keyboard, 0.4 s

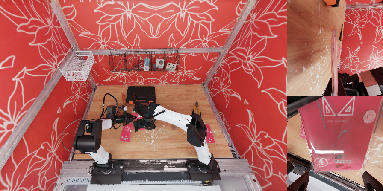R -21 779 339, -26 96 -11, 93 28 26, 93. L -79 788 437, 92 30 26, 28 -95 9, 8. Camera 897, -1 77 64, 100 2 0

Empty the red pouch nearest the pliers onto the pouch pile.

R> f1 s1 L> f1 x8
